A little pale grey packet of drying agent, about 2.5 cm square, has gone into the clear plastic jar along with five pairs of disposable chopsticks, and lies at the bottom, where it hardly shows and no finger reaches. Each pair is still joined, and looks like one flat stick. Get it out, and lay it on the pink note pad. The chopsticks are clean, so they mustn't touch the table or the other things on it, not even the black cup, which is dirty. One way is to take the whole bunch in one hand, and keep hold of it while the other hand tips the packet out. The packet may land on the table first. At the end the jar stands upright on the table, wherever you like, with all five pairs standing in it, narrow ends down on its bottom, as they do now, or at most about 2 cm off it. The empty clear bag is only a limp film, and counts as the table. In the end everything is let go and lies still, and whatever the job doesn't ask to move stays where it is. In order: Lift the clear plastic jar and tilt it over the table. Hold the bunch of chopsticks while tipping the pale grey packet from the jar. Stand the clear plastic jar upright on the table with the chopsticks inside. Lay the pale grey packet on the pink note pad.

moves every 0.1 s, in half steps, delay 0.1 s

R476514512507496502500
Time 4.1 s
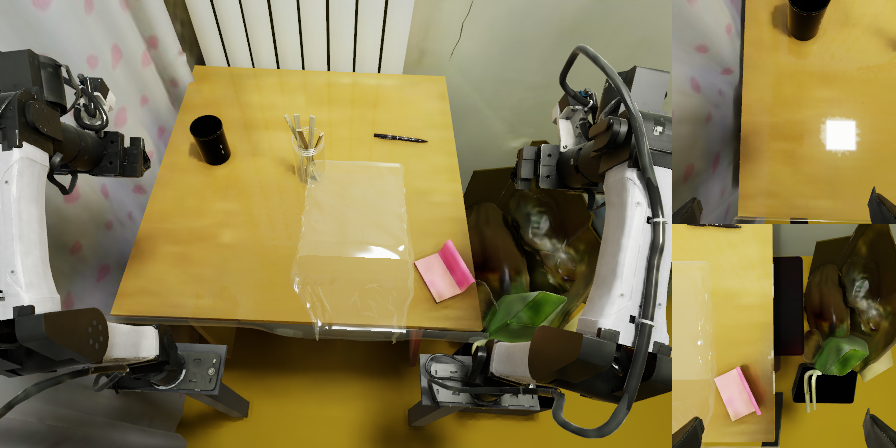C559 R589634355503587549600500495092 L410635362501587549600500497092

R451526524515490505500
R433532531522488506500
R450518517517494506500
R449518516515496508500
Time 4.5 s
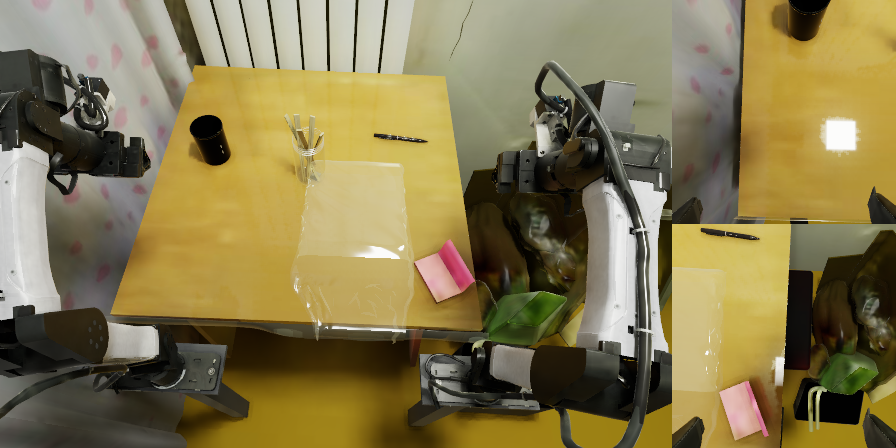C559 R581640359498583556600501503092 L410635362501587549600500497092

R443522527520494509500
R431532529521492511500
R453524517514496509500
R453522517513496507500
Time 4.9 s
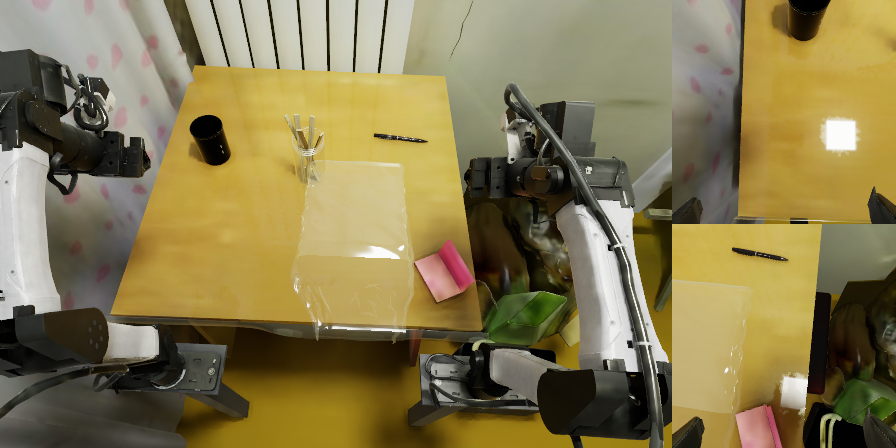C559 R571645363491576564599504510092 L410635362501587549600500497092

R445520527518494508500
R434530529521492508500
R457524516514498506500
R458524517514498506500
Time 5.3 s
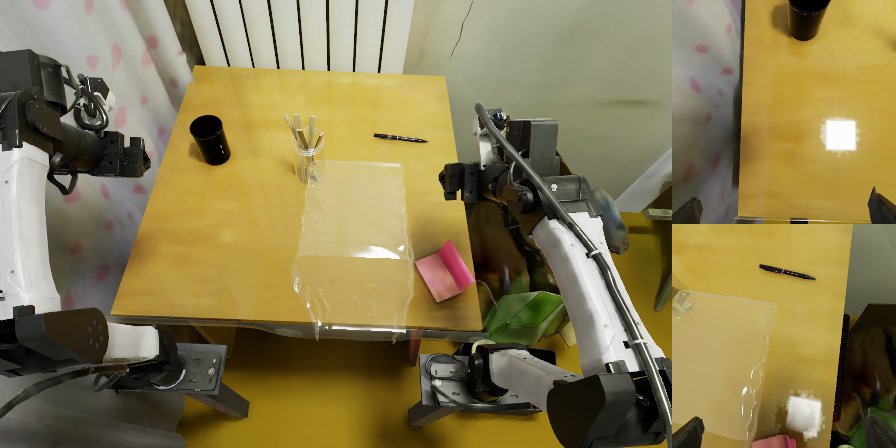C559 R560651368483568571598506518092 L410635362501587549600500497092

R451520527520498506500
R438528528521494508500
R460526516513498505500
R460528519513498505500
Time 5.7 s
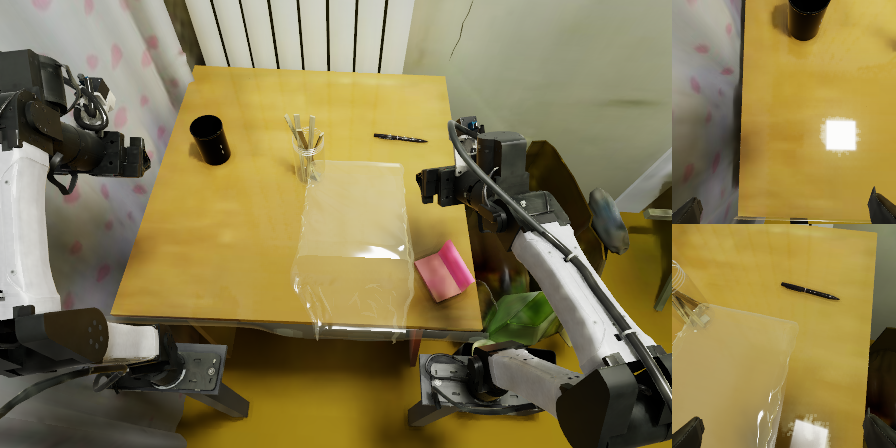C559 R552655372477560577597506524092 L410635362501587549600500497092

R451528530517496506500
R438538534518492508500
R460538521508496503500
R460536519508496503500
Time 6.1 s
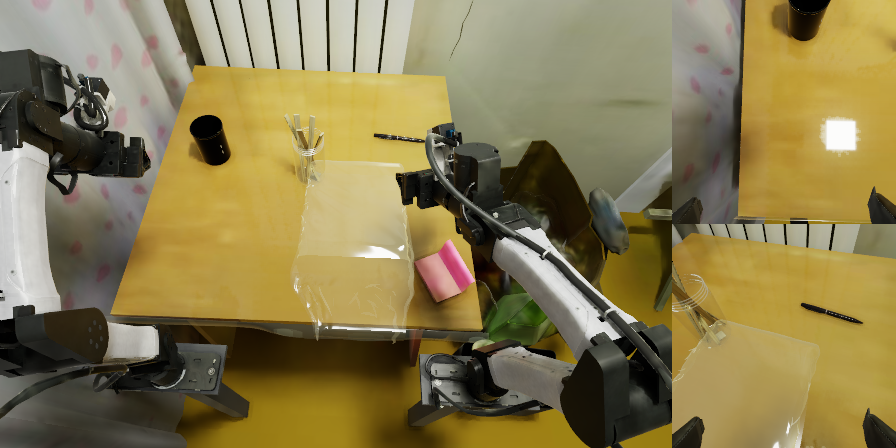C559 R542660377470550581595506531092 L410635362501587549600500497092

R450530528517496506500
R437538532518492508500
R457542519508496503500
R458540520508496503500
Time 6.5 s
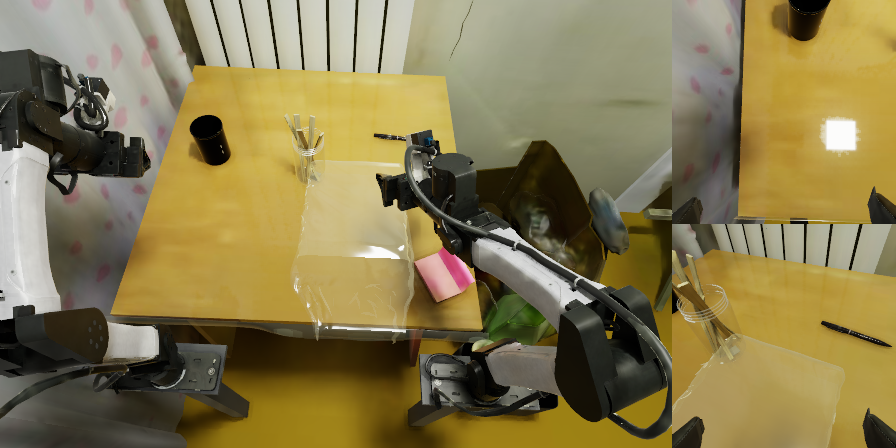C559 R533665381464541584593505537092 L410635362501587549600500497092

R450530528515494505500
R438542531518492505500
R457542519508494500500
R457544519508494500500
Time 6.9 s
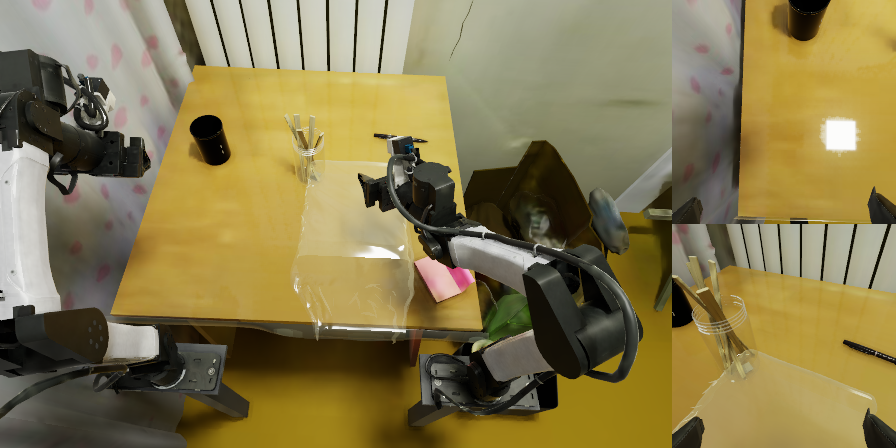C559 R524670385458531585590505543092 L410635362501587549600500497092

R448530527517492503500
R440540529518490502500
R454538521510492499500
R460524521511494500500
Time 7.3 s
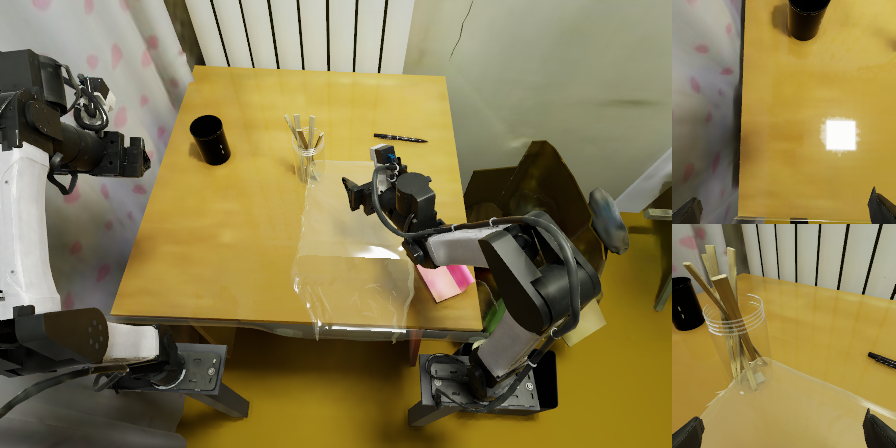C559 R516677389453524585588503547092 L410635362501587549600500497092

R460504524517494503500
R457502524516494502500
R460498524513494502500
R465486524514494503500
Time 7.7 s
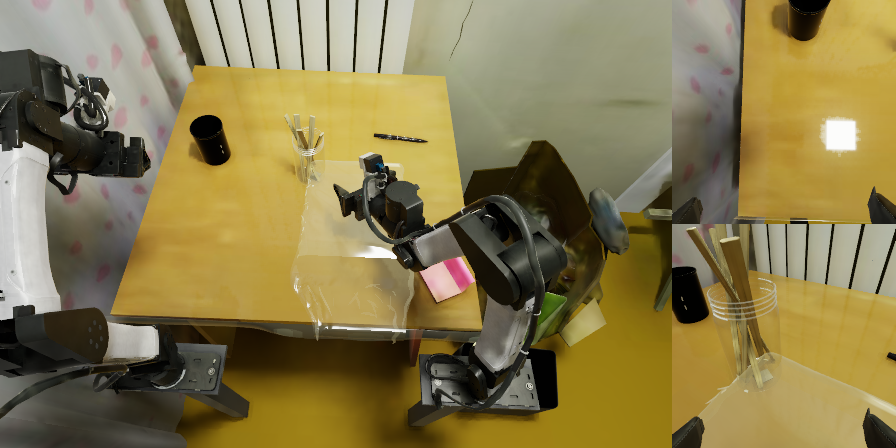C559 R511682391451520585586501550092 L410635362501587549600500497092

R470482523515496505500
R470484520513496505500
R470486518511494503500
R471484519513494505500
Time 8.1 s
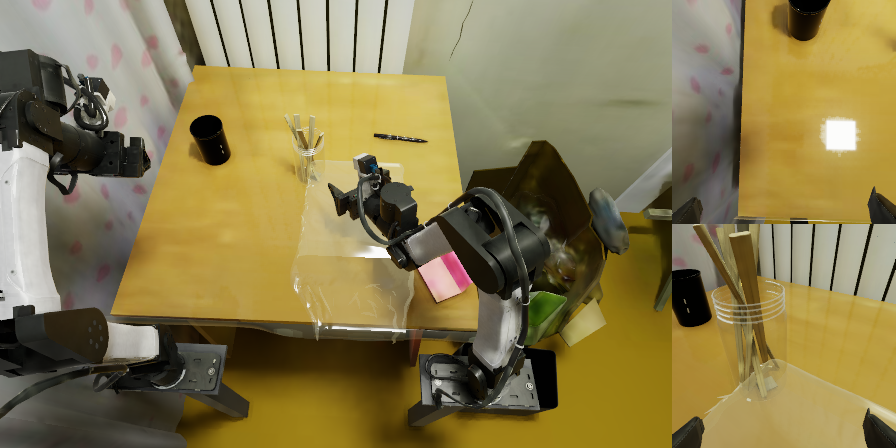C559 R509683392449517585586500551092 L410635362501587549600500497092

R471484519513496505500
R476486515511496503500
R478482512508496503500
R484478512508498503500
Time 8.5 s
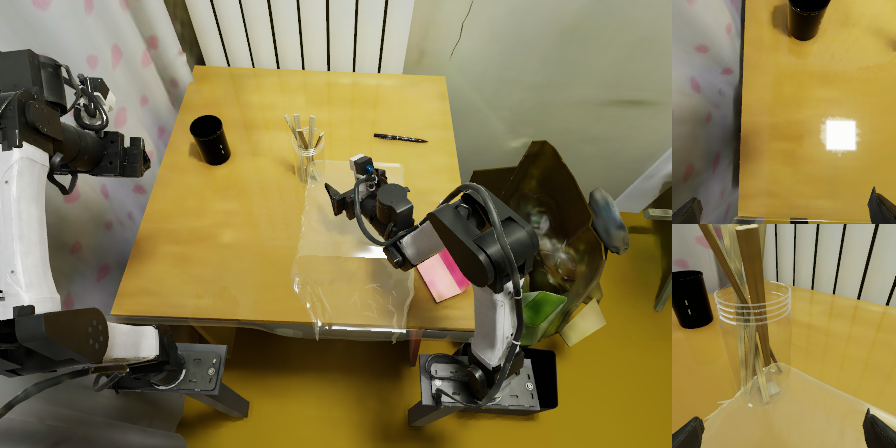C559 R507684393449514585585499552092 L410635362501587549600500497092

R484476512508498503500
R486478511507498504500
R486478511507498504500
R484478512507498504500
R484478512507498504500
R486478511507498504500
R486480511507498504500
R486480511507498504500
R486480511506498503500
R486480511506498503500
R486480511507498504500
R486480511507498504500
R486480511506498503500
R486480511506498503500
R486480511507498504500
R486480511507498504500
R486480511506498503500
R486480511506498503500
R486480511507498504500
R486480511507498504500
R486480511506498503500
R486480511506498503500
R486480511507498504500
R458480523511494506500
R430480536517492509500
R415484541518492510500
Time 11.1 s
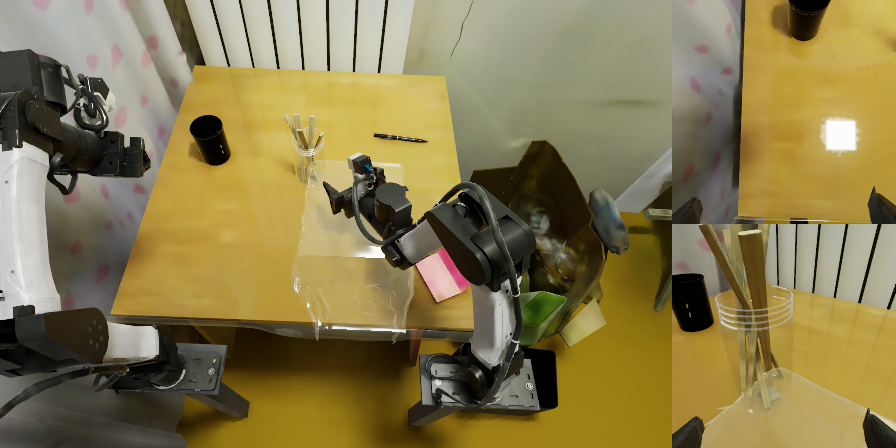C559 R503683396447511584585499553092 L410635362501587549600500497092

R422492552518494510500
R436494563518498510500
R449496568517500512500
R463492548514500509500
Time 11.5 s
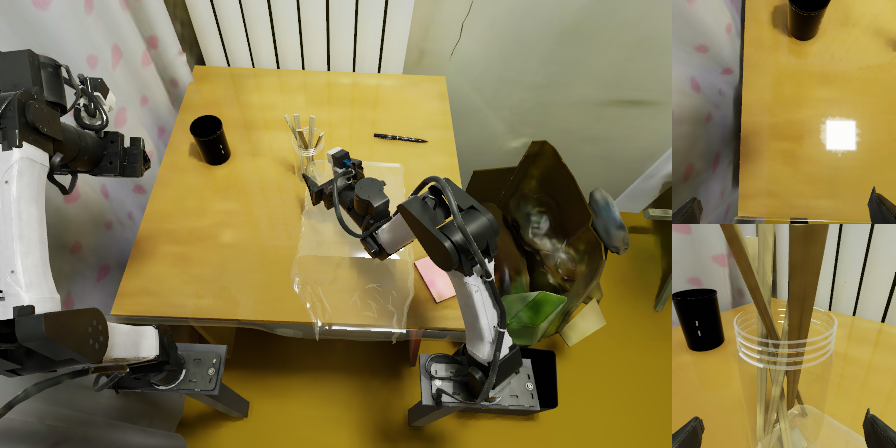C559 R492686405444502583583499556092 L410635362501587549600500497092

R468488542511500506500
R468484539510500507500
R468484539510500507500
R474492533507500504500
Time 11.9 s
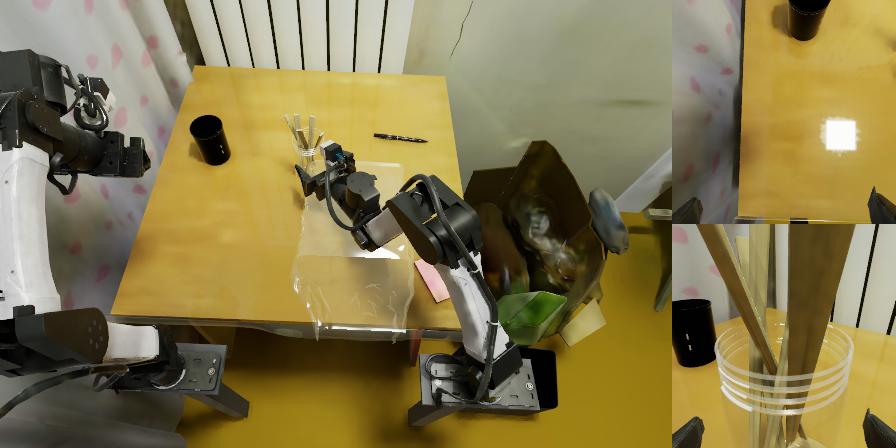C559 R488685410444497583583499556092 L410635362501587549600500497092

R477498528506500503500
R477494525506500503500
R478494523
R480494522
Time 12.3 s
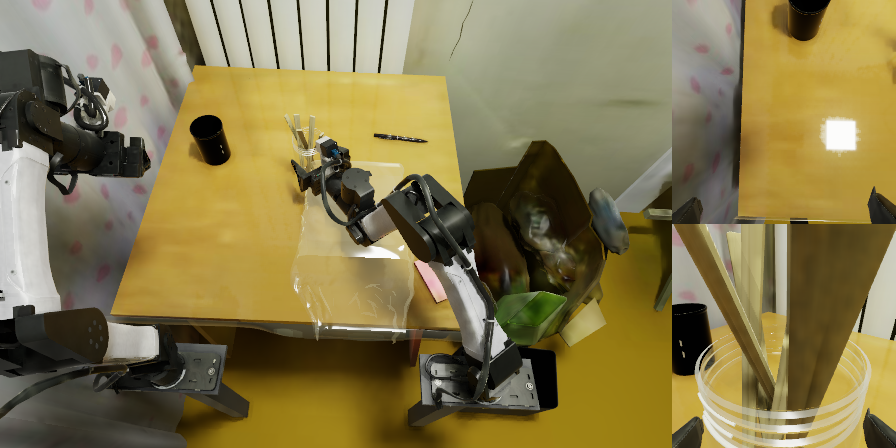C559 R486686413444496583583499556092 L410635362501587549600500497092

R480494522506500503500
R482494519506500503500
R484494515
R487494510
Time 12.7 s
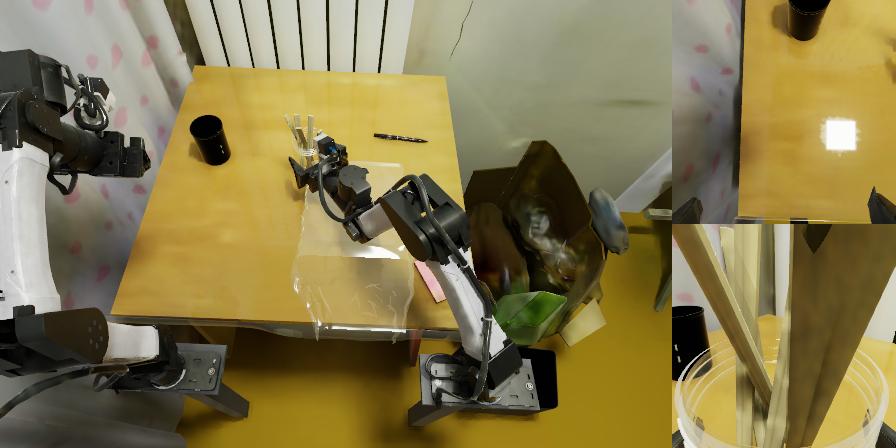C559 R485686415444495583583499556092 L410635362501587549600500497092

R488492508
R488492508
R488492508
R488492508
R490494507
R490494507
R491496505
